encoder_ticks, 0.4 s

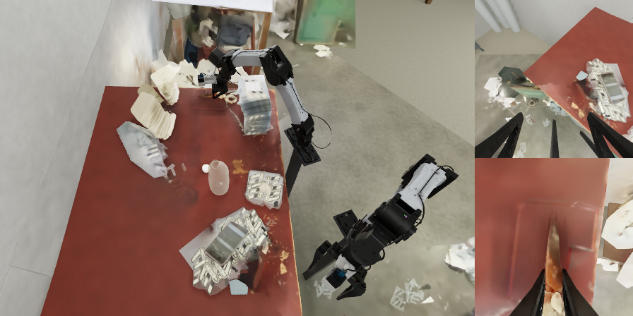R joints -60 127 100 -45 -19 -43, 298 -631 45, 43 -8 -90, -23 -97 -2, 25. L joints 20 63 72 -56 0 0, 279 333 278, 65 24 -72, 34 -94 -1, 94. Camera 535 353 1079, -18 -49 -85, -94 35 0
1368,3497,3186,1533,1833,1557,25,2281,2760,2873,1407,2052,2050,94

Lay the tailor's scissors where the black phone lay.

1369,3492,3183,1546,1824,1547,0,2281,2760,2873,1407,2052,2050,94
